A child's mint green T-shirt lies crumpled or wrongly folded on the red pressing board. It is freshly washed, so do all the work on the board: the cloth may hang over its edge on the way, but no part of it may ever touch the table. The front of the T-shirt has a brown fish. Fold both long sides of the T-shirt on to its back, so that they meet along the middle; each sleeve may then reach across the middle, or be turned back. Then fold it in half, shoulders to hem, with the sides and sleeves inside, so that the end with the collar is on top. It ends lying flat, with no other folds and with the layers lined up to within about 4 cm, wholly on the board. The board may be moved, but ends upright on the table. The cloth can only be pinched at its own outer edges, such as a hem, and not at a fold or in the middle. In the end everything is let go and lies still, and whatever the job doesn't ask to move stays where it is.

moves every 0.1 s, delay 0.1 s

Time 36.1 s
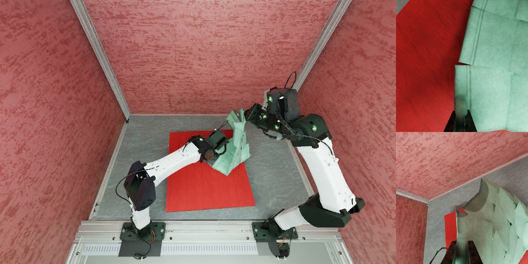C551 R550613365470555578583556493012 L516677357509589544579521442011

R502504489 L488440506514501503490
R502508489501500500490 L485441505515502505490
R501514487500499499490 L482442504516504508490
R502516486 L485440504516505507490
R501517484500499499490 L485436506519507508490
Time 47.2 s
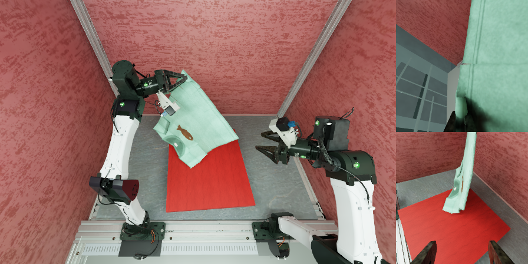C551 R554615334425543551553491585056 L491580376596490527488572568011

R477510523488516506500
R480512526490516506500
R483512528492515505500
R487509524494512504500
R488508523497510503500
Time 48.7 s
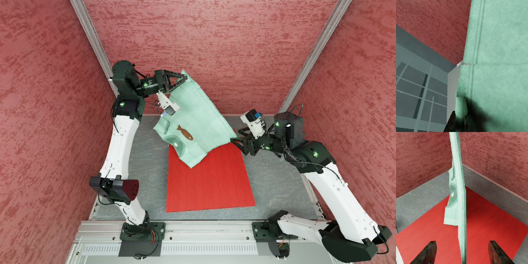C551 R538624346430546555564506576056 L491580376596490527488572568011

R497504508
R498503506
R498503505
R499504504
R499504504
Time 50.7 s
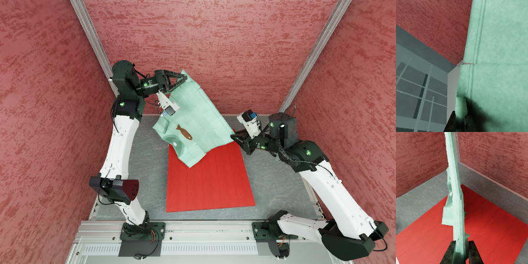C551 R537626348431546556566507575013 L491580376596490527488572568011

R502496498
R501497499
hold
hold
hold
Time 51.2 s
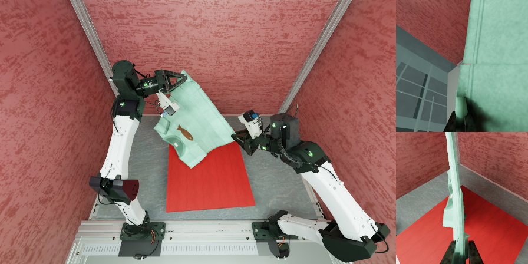C551 R537625348431545556566507575013 L491580376596490527488572568011

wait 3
R501494508507499496490 L499498504498497498490
R503488517513499491490 L497498509496494495490
R504483525518499487490 L495496513495491493490
R507480530522499484490 L494494516495489492490
R509482531523500483490 L493490516496488491490
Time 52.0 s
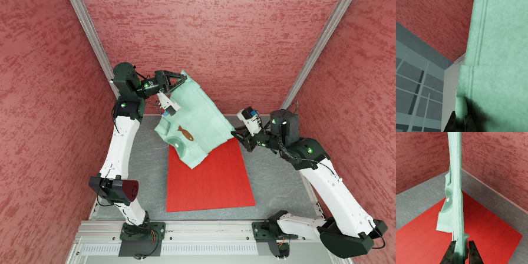C551 R537621352433543560564493577013 L491582379594488533488576564011

R509482531524500482490 L493490516496488491490
R509480531524500482490 L493490516496488491490
R508478532525499482490 L494490516496488491490
R509478532525500483490 L493491517495488491490
R509478532525500483490 L493491517495488490490
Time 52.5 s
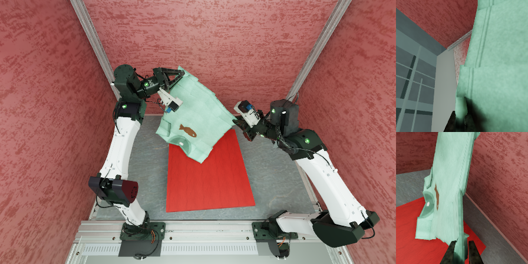C551 R539615363440539570558462572013 L488580385587483546487581556011

R508477532525500483490 L493491516495488490490
R508476533526500482490 L494491516495488490490
R508475532526500482490 L495491515496488490490
R508475532526500482490 L495491515496488490490
R508474532525500483490 L495491516495488490490
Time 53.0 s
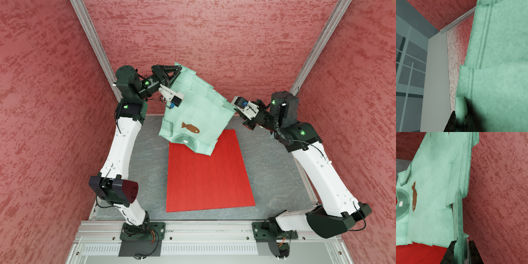C551 R541609373444530578547434559013 L485580391578479558488587548011

R508474532525500483490 L494491516495489491490
R508474531525500483490 L494491516495489491490
R507474530526499483490 L494492517495489491490
R507474530526499483490 L495494519494488490490
R507473530526499483490 L495497522493488490490
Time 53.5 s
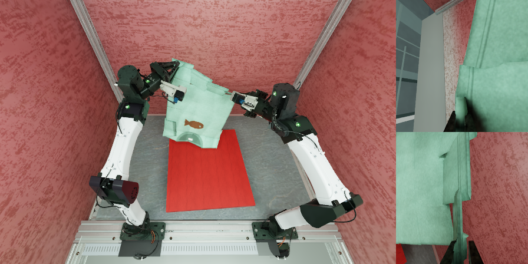C551 R544602385448518584531413538013 L483577395568475568490590543011

R505473529526499483490 L495499524493488490490
R505472529526499483490 L494500525493488491490
R504473528525498483490 L494501526492488491490
R505473529525499483490 L494501526492489491490
R504478532525499485490 L495503531495490491490
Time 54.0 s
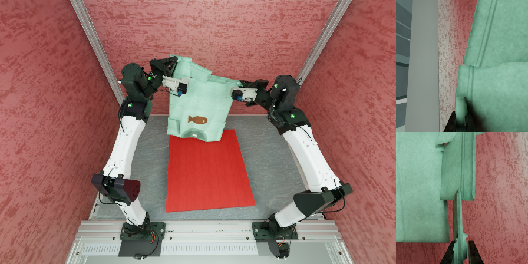C551 R546595396449505586513402513013 L481575400557474578494593535011

R503482536524499486490 L496507536497491492490
R502492541520500490490 L497513544499493494490
R501498541516500493490 L499514545502495496490
R501502535513500496490 L499511540504496497490
R501497521510500497490 L500503524505498497490
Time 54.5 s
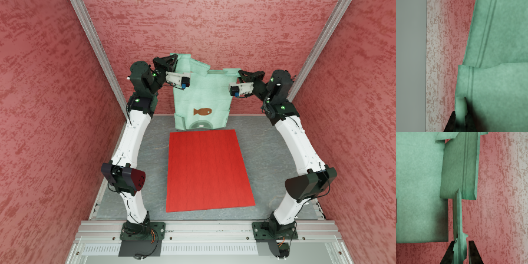C551 R546596412447495585502400495013 L481582415550475583497595531011

R502496513508501498490 L499500515505498497490
R502496509506501499490 L498498510505498497490
R502500510505501499490 L497502511504498498490
R502506512503501499490 L498509514
R503511514 L498515517
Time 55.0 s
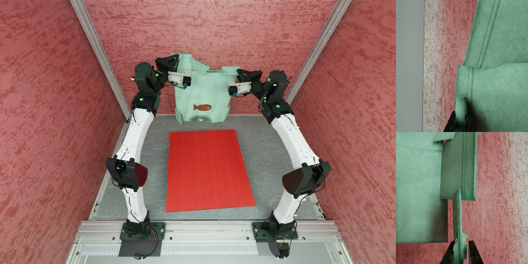C551 R546596414446491584501401490013 L481582417550471582498594534011

R503513514 L498516518499499499490
R503515514499502499490 L499516518
R503517514 L499516517
R503519515 L500516516499499499490
R503517513 L501514514
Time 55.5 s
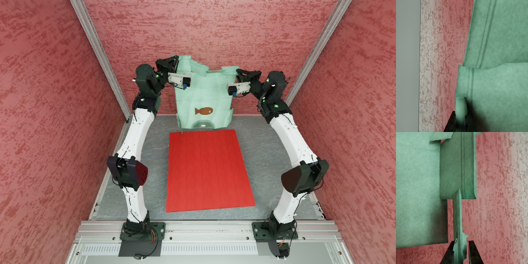C551 R546598416446490584501401489013 L480585419549472583498594533011

R503515512 L501512513
R503512510 L500511512
R503511509 L500510512
R503511509 L500510512
R503511509 L500509511
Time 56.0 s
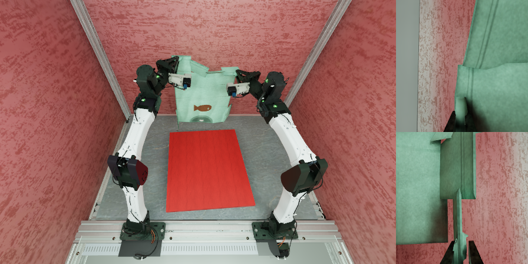C551 R546599417446490584501401489013 L480587421549472583498594533011

R503511508 L500505507
R502508506 L499499501
R501503502 L498494497
L499493497
R500497499 L499495497
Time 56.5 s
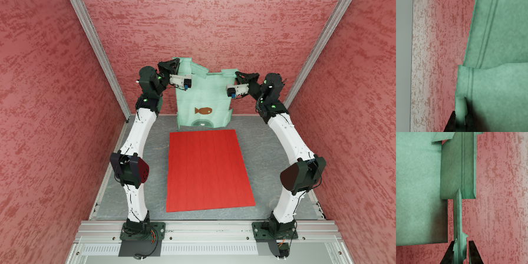C551 R546602419447492584500400491013 L481589423548473583498595532011

R501497499 L500496497
R501498499 L500496497
R500498499 L500496497
R500498499 L500496497
R501498499 L500496497
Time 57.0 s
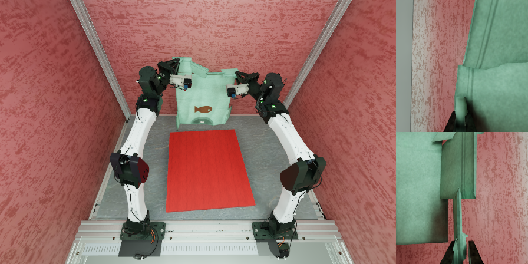C551 R546602419447492584500400491013 L480589423548473583498595532011

L500496497
L500496497
R500498499 L500496497
L500496497
R501498499 L500496497
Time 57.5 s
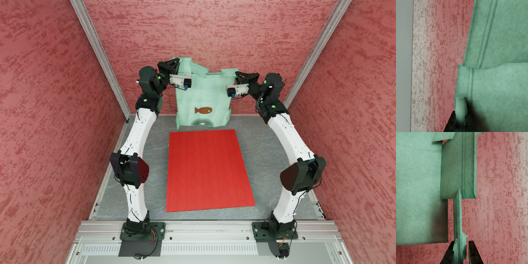C551 R546602419447492584500400491013 L480589423548473583498595532011

L500496497
L500496497
L500497498
L500497498
L500497498
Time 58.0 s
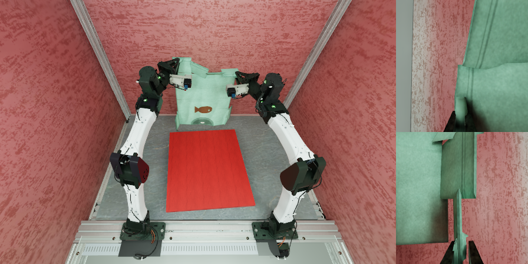C551 R546602419447492584500400491013 L480589423548473583498595532011

L500497498
L500497498
L500498499
hold
hold
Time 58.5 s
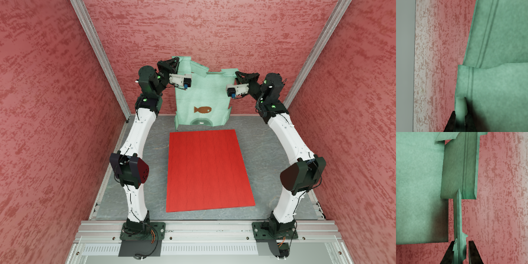C551 R546602419447492584500400491013 L480588423548472583498594533011

L500503501
L500503501
L500503501
L500503501
L500503501
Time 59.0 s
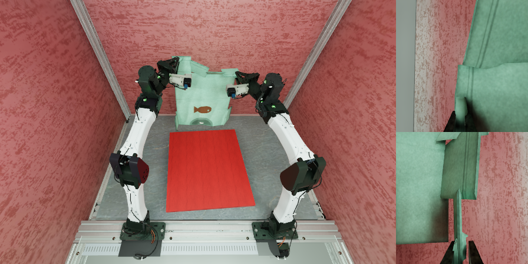C551 R546602419447492584500400491013 L480588423548472583498594533011

L500503501
L500503501
L500502501
L500502501
L500502501
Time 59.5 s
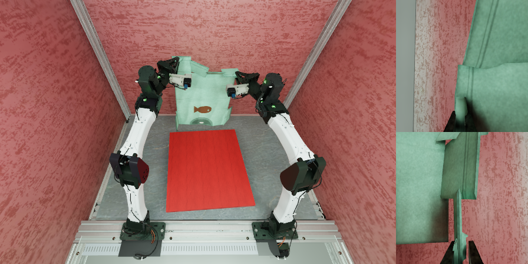C551 R546602419447492584500400491013 L480588423548472583498594533011

L500502501
L500502501
L500502501
L500502501
L500502501
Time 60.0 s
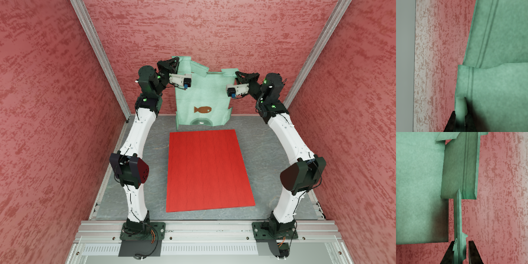C551 R546602419447492584500400491013 L480588423548472583498594533011

L500502501
hold
hold
hold
hold
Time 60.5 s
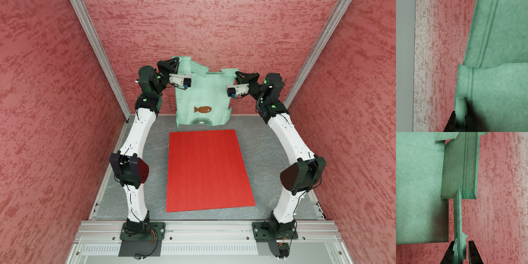C551 R546602419447492584500400491012 L480588423548472583498595533011

hold
hold
hold
hold
hold
hold
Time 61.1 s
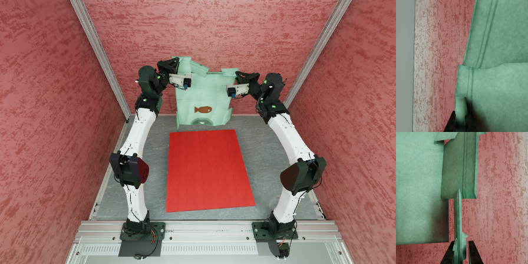C551 R546602419447492584500400490012 L480588423548472583498595533011

hold
hold
hold
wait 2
R500500486497500500490 L501500485497500499490
R501501471494500500490 L502500470494500499490
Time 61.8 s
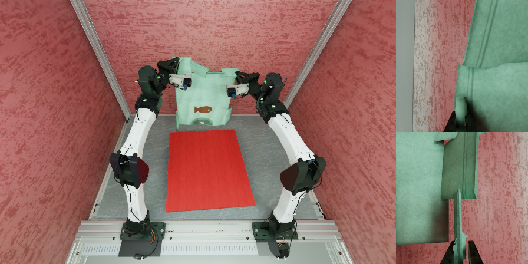C551 R546602419447492584500400491012 L480589423548473584498595531011

R502501458492500500490 L503496456493500499490
R500500467494499500490 L501485462497500498490
R498505469493499500490 L503486462497500498490
R495517471489499500490 L504498465493499498490
R495529468484499499490 L505512464488499499490
